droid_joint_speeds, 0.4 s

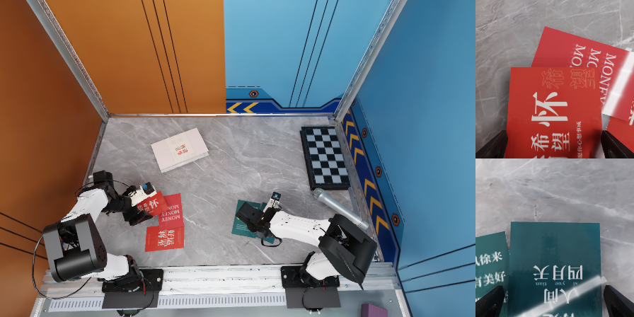R joints 53 83 37 -37 28 75, 201 -175 23, 44 -21 -87, -40 -91 1, 93. L joints 18 84 44 -44 32 79, 253 295 47, 23 -48 -85, -89 -46 2, 90. Camera -124 -32 991, 53 -3 -85, -2 -100 2

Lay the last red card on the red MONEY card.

[-0.01, 0.00, -0.01, 0.01, 0.00, -0.01, 0.00, 0.14, 0.16, 0.01, -0.02, 0.00, 0.36, 0.11]
